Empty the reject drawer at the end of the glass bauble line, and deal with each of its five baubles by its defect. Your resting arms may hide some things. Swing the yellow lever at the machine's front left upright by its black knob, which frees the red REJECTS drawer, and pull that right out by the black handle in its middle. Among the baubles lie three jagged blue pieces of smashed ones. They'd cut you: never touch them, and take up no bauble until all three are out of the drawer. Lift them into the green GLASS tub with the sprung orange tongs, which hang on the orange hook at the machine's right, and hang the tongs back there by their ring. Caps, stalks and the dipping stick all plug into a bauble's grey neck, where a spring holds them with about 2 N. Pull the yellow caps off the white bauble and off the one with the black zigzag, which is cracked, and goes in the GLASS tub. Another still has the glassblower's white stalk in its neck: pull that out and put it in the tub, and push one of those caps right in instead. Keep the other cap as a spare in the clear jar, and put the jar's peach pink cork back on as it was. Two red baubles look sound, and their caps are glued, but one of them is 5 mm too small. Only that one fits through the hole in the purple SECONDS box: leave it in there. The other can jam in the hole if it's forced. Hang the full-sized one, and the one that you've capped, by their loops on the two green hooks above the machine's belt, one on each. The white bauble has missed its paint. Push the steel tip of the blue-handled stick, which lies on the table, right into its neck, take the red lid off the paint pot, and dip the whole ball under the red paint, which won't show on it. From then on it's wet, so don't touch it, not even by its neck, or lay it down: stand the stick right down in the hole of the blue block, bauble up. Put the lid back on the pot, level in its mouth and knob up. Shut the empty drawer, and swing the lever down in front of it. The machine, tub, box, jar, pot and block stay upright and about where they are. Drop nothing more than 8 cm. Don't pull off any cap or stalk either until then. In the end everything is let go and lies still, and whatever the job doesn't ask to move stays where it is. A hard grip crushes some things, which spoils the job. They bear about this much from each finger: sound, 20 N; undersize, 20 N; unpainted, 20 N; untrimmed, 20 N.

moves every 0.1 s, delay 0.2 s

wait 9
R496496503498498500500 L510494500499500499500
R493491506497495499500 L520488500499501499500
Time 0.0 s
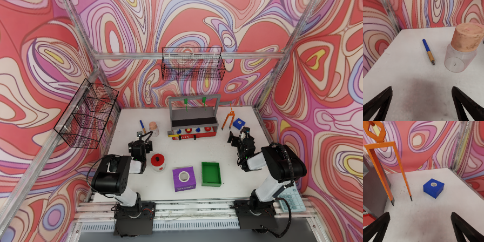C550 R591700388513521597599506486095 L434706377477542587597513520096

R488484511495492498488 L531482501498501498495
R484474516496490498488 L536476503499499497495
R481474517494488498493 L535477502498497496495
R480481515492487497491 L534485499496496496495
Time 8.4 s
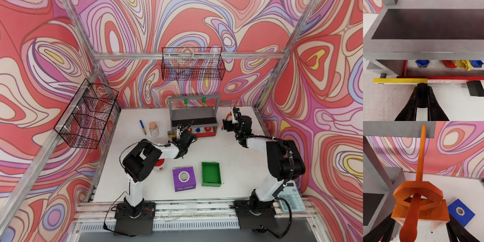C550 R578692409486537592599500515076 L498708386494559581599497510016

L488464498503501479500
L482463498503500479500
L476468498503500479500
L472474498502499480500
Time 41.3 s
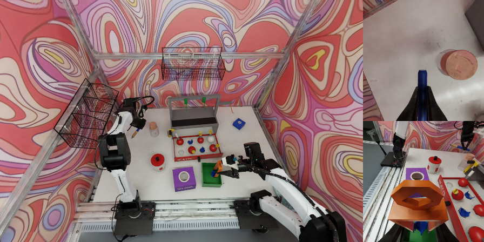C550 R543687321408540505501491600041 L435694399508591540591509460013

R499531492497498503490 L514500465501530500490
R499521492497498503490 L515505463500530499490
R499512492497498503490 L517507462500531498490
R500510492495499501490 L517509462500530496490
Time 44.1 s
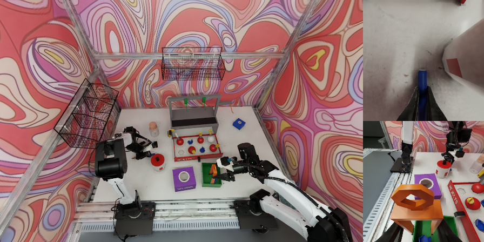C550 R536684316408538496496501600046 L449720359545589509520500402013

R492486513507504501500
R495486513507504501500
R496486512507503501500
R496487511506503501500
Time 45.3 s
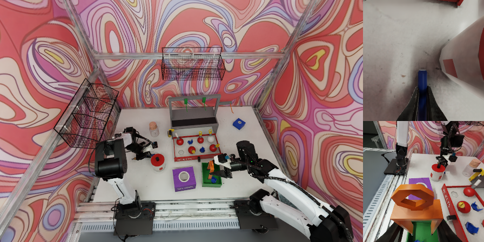C550 R533680319408538502500495600046 L450720358546588507519498402013

hold
L500500500500500501509
hold
hold
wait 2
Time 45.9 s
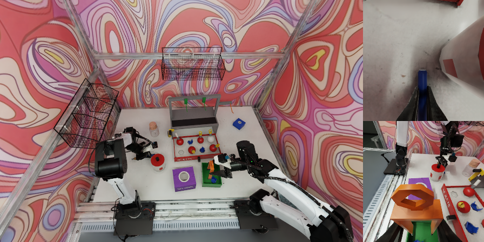C550 R533680319408538502500495600046 L450720358546588507520498402014

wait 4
R497494509499502501500 L499500501500500500522
R494487518499506501500 L499500501500500500522
R489482531499509501500 L500500501500500500513
R487481539500513501500
R486482543500514501500
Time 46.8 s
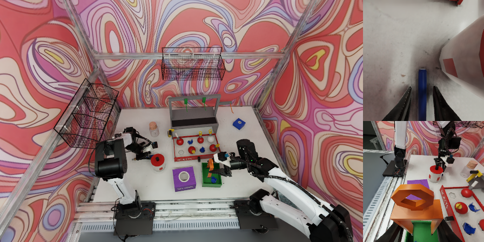C550 R532677322407537504502495600046 L450720358546589507520498402034

R491488532500512501500
R491490535500513501500 L499492501
R490491539500514501500 L498485500
R486490547500516501500 L498478501
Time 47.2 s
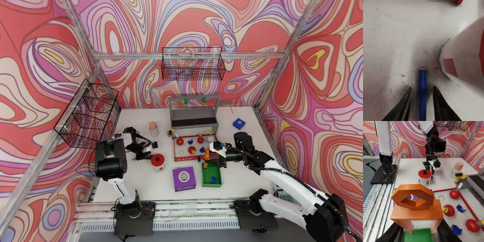C550 R528671333408537514514496599046 L450720358546589507520498402034

R490492538500513501500 L498478502
R490492538501514502500 L497470505502499500500
R489493541501515502500 L497464505502498500500
R486493548501516502500 L496457507502497500500
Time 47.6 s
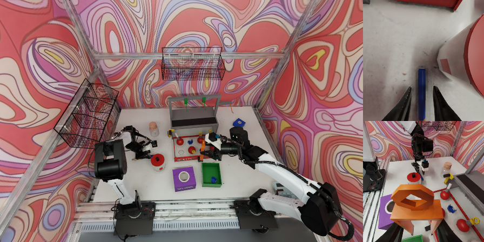C550 R524669343410537524525498597046 L450716358546589506519497402034

R490494539501513501500 L497465505501497500500
R491494540502514502500 L498467509500493499500
R490493542502515502500 L499469514499489499500
R487494549501517502500 L499464521499485499500
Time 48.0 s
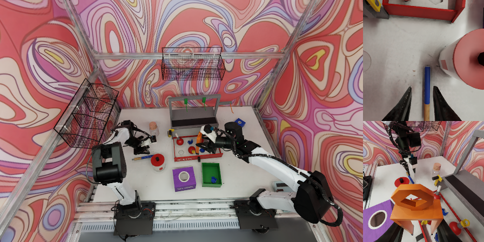C550 R520668354414537535537499593046 L449706361546589509521499402034

R491497540501514502500 L500471518500488499500
R492500540502515502500 L501477519499487499513
R492503542502516502500 L502481520498485499513
R488505549502517502500 L502479527499483499507
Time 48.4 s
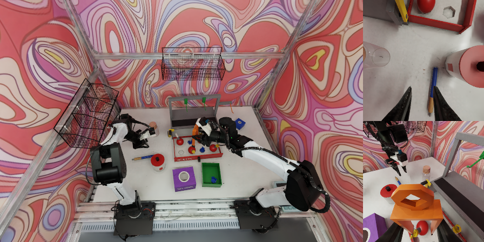C550 R516667365418536545548500588046 L448697367544588515533500406040

R492504539502514502500 L502486523499487499500
R494511535502513502500 L502489527499484499511
R495519532502512502500 L502489533498481499511
R494518529503510502500 L502488533500483499507
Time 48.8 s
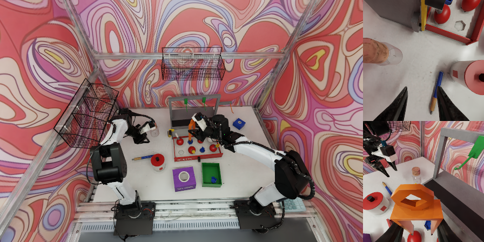C550 R512671376424537554558501581046 L448692374543588521546499411051

R497525521503508502500 L502487539501480499511
R500523514504506502500 L501489538501479499510
R501519509504504502500 L501491536501482499505
R502524506502503501500 L501494535502483499506
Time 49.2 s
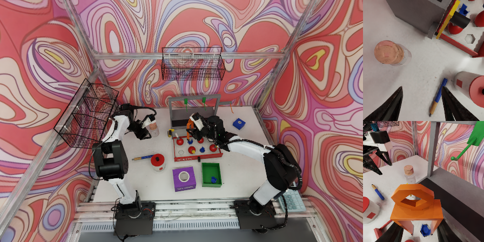C550 R510677382427535559563501577046 L449688383539588526561497421067

R502524504 L500497532502484500506
R503524503 L500498531503485500500
R503523503 L501497529503487500500
R503520502 L500496526504490500500
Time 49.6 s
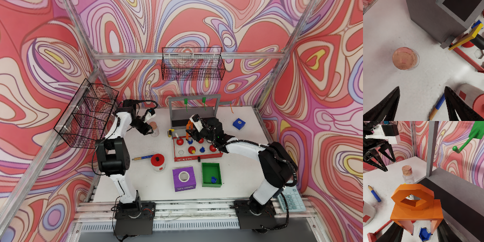C550 R510681383427534560563501577046 L449688390535588531572496431072

R503516502 L500497524504492500500
R504514502 L500499522504493500500
R504513502 L501500521504493501500
R504515501499502498500 L501500521504494501500
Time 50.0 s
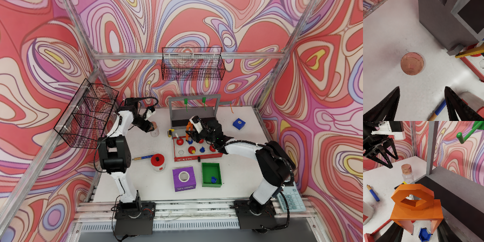C550 R510683383427533560563500577046 L449688394533588533577495437072

R504515501499502498500 L501499522505494501500
R504515501499502498500 L500498520505495501500
R504514501 L500497517505497500500
R503509501 L501496515505498500500
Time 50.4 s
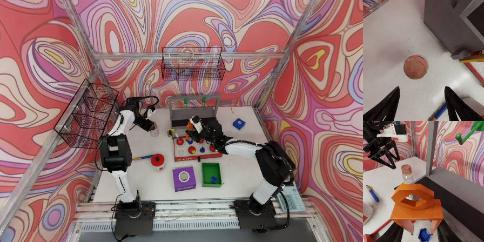C550 R510683383427533560564500577046 L449689396531589534581495441072

R502502501 L501495514505499500500
R501498502 L501495513505499501500
R500498501 L501496513504500501500
L501497511504500501500
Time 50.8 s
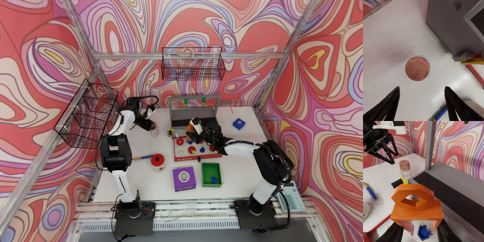C550 R510686383428534561565500576046 L449689397530588536582496443072

L501498507
L500499503
hold
hold
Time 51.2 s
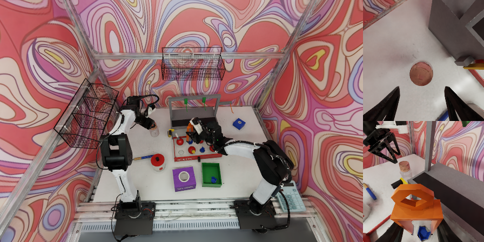C550 R510686383428534561565500576046 L449688400529587539582498442072

hold
R503504501 L503508504
R505507503 L505515510
R505512503 L507522512
R504516502 L507523512
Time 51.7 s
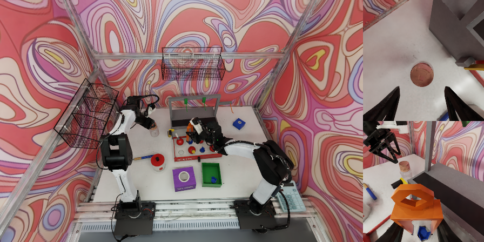C550 R511686383428534561565500576046 L450690401529587539582499442072

R503514501 L504515509
R502511500 L503512507
R501508501 L502511505
R501508501 L503513504
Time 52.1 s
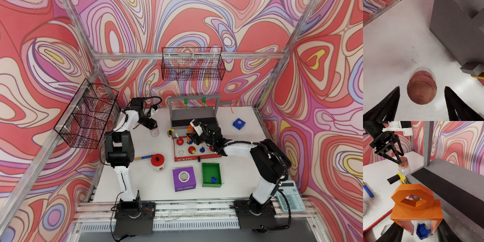C550 R511691383429535561565500576046 L452695404529587539582498442072

R501508501 L503514502
R501508501 L502511500
R501508501 L501509498
R501509500 L500507497
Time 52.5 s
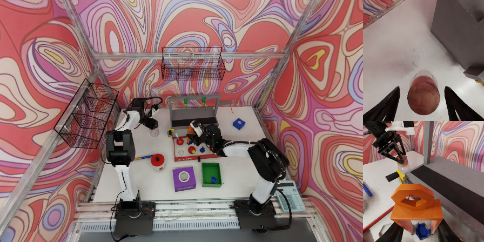C550 R511693384429535561565500576046 L453697407529587540582499442072

R502508500 L500507496
R502507500 L500507496
R502507500 L500507495
R502507499 L500506496
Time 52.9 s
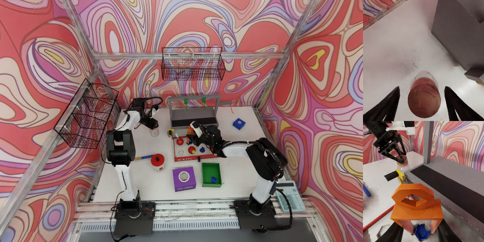C550 R511694384429533562565500576046 L453697407529587540582500442072

R502507499 L500505496
R502507499 L500502498
R502507499 L500502499
R502507499
